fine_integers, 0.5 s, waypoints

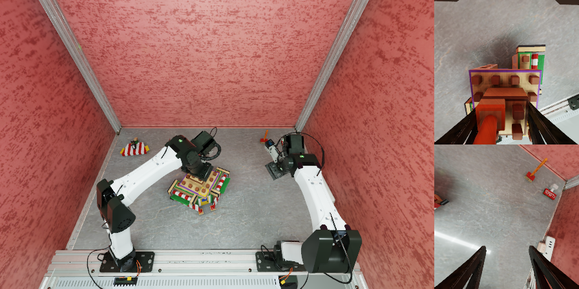R 327 -304 194, 50 1 -87, 44 -87 24, 69. L 290 22 199, 23 -13 -96, -45 -89 1, 63. Camera -122 -36 893, 63 -1 -77, -1 -100 1
32732,-30428,19377,28239,7579,7608,6866,28993,2179,19859,29611,-7104,3945,6321

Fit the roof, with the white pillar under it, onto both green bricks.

32739,-30434,19358,28240,7572,7611,6918,29231,2055,18928,29850,-6941,3665,5001
